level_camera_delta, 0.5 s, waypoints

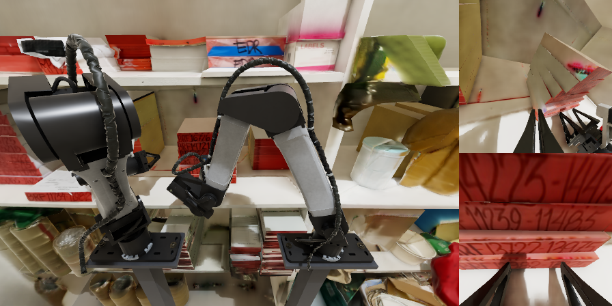R -67 400 502, 6 28 96, 100 -5 -5, 74. L -258 306 508, 45 22 86, 84 -43 -33, 6. Camera 430, 0 49 87, 100 0 0

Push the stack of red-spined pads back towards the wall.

R497485531504506513501 L500501500500500500502
